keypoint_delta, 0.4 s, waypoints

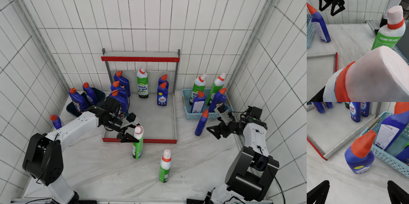R 311 733 472, -53 61 58, 75 3 66, 91. L -70 697 391, 88 42 -22, -21 -8 -97, 66. Camera 900, 0 76 65, 100 0 0

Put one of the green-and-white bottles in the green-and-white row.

R502493503496497502501490510 L500472499515491540500478461
